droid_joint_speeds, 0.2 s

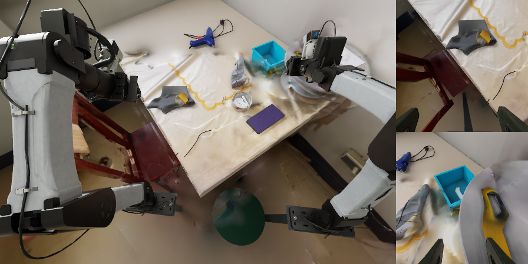R joints 9 113 89 -7 4 2, 572 -234 185, 85 6 -52, 8 -100 0, 54. L joints 13 77 99 -85 6 11, 272 355 307, 47 1 -88, 2 -100 0, 92. Camera -25 83 675, 45 9 -89, 10 -99 -5

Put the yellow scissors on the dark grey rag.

[-0.21, -0.23, -0.26, -0.01, 0.01, 0.03, 0.41, 0.00, 0.00, 0.00, 0.00, 0.00, 0.00, 0.00]
